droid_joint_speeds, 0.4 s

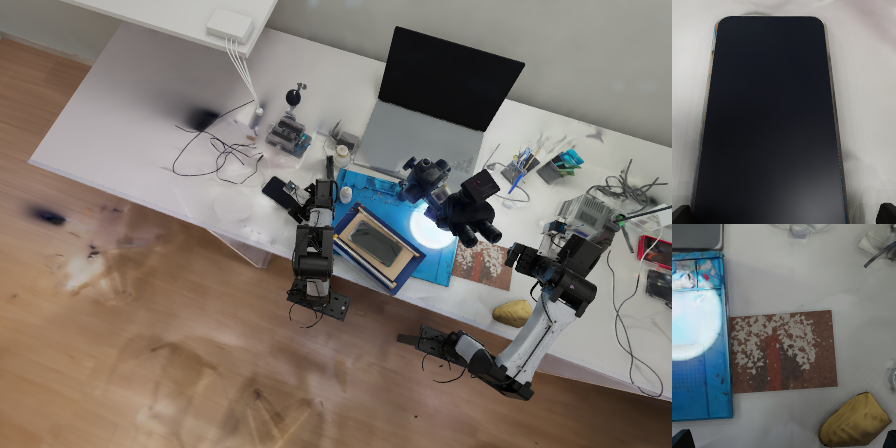R joints -13 78 98 -83 -6 -12, 281 -278 300, 47 0 -88, -1 -100 -1, 95. L joints 17 97 41 -4 -36 -48, 302 426 26, 21 68 -70, 96 -28 2, 94. Camera -64 145 1220, 27 10 -96, 34 -94 0

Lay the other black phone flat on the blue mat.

[0.00, 0.00, 0.00, 0.00, 0.00, 0.00, 0.00, 0.00, 0.00, 0.01, -0.01, 0.00, 0.00, 0.00]
